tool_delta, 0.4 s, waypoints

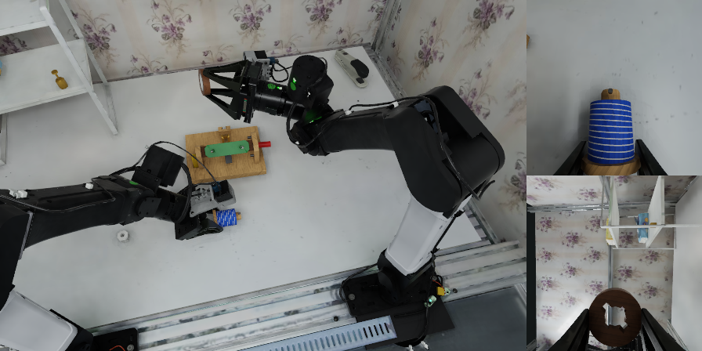R -96 439 485, -97 -13 20, -13 99 -2, 47. L -102 680 317, 63 77 13, 20 0 -98, 44. Camera 712, 0 84 54, 100 0 0

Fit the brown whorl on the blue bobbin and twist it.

R500500500500500500454 L491500507501499502456
